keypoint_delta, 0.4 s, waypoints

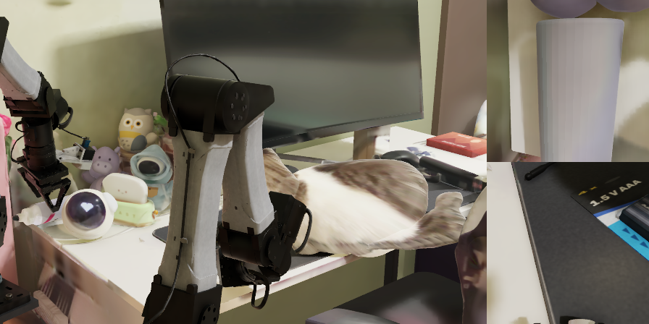R -20 555 1131, -34 48 81, 93 7 35, 32. L -410 528 1400, -4 96 26, 66 22 -72, 64. Camera 578, 0 30 95, 100 0 0

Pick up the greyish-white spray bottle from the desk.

R503504505514500508506497501 L498519499497498500503501495
